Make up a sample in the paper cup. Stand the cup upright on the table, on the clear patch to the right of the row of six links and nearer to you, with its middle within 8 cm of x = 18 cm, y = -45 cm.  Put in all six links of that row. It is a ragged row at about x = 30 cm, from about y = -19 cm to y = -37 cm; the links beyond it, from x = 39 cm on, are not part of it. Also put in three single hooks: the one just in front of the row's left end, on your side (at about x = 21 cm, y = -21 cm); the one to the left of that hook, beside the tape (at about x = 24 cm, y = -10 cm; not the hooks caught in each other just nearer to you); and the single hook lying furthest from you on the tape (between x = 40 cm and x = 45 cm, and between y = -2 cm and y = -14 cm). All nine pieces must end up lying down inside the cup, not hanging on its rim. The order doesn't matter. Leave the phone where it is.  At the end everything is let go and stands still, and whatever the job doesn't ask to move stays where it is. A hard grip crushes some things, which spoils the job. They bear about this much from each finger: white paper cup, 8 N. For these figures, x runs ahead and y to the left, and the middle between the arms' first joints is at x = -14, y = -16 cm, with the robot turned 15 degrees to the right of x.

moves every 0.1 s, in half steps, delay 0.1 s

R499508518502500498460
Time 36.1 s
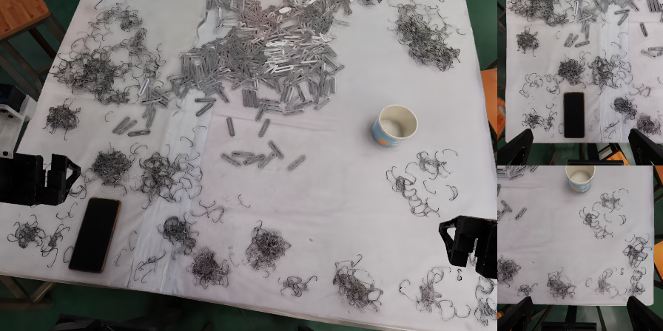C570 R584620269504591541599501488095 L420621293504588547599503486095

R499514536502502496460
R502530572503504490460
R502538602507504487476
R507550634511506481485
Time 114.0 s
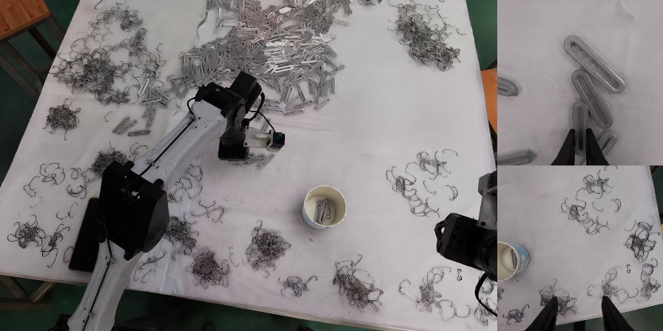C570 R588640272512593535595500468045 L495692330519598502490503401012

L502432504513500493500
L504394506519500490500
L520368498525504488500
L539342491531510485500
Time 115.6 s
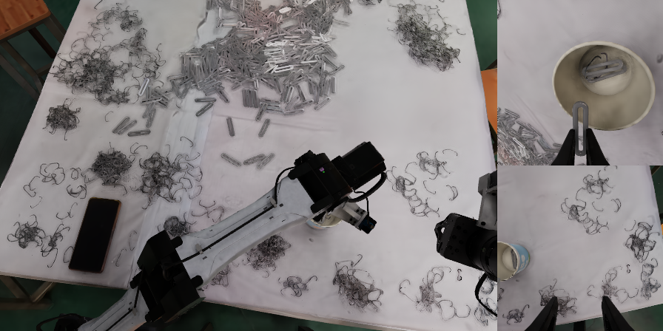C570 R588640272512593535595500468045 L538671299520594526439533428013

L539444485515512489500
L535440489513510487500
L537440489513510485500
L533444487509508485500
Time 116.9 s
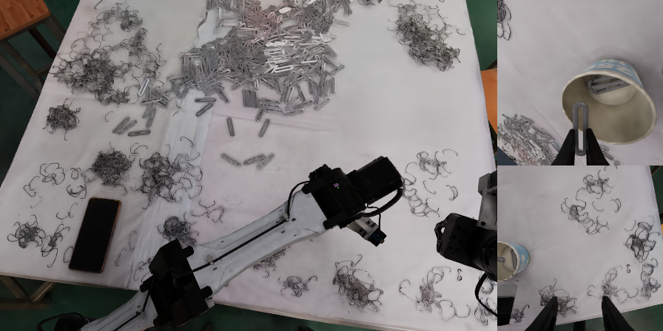C570 R588640272512593535595500468045 L544669296522592531434538435013

L500472498
L500472500
L498478500
L498482498
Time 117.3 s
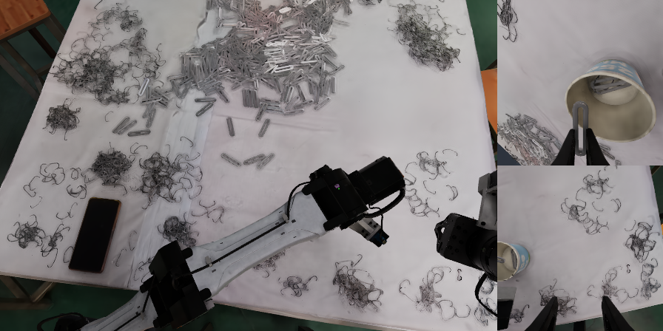C570 R588640272512593535595500468045 L545667296523592532435539435013

L498490498
hold
hold
L500506500
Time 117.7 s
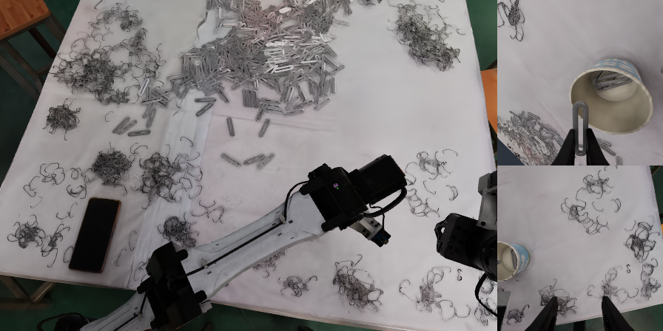C570 R588640272512593535595500468045 L545665296524591532435540435013

L500504500
L500504502
L500504502
L500504502
L500506500
L500506500
L500506500
L500522500498500502500
L500538502496500506500
L500560502495500510500
L500580500493500513500
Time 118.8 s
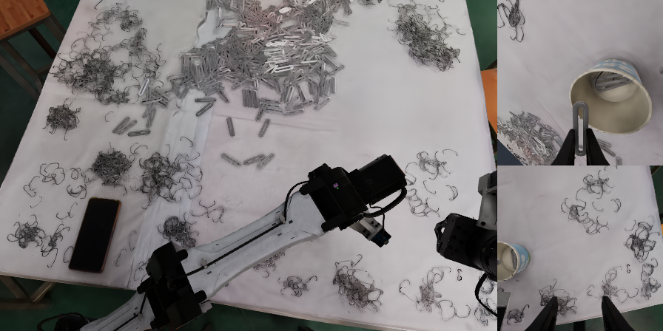C570 R588640272512593535595500468045 L545665296525591532435540435013

L500598500491500517500
L498606500491500517500
L498596500493500517500
L498578500495500512500
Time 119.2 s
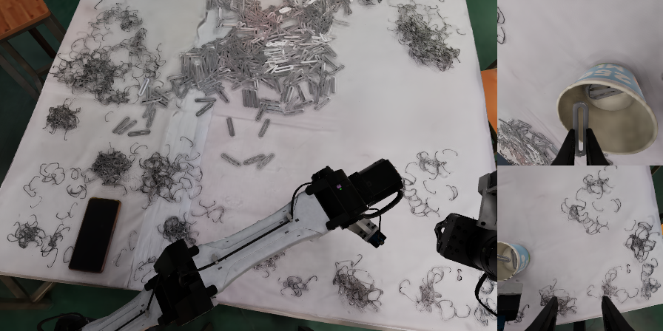C570 R588640272512593535595500468045 L545673296520593530433535434013

L498562500495500510500
L498554502497500508500
L500548500497500508514
L498544500496500506507
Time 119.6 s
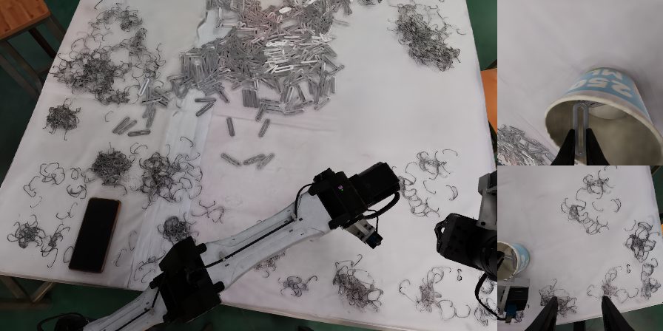C570 R588640272512593535595500468045 L545677296518594529433533434015

L498542500496500506500
L496542498497500508500
L496542496497500508500
L496542498497500508500
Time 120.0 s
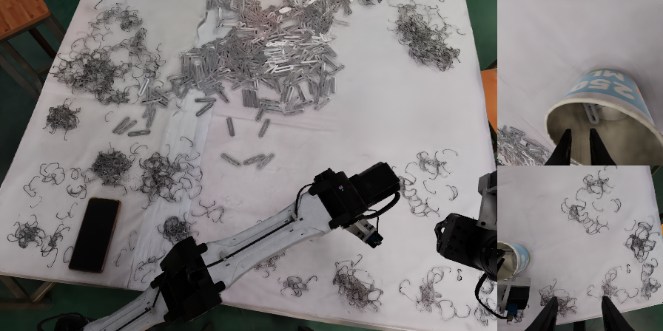C570 R588640272512593535595500468045 L545678296518594529433533434020

L496538498496500506500
L496504500500500502500
L498468500504500496500
L498428500507500487500
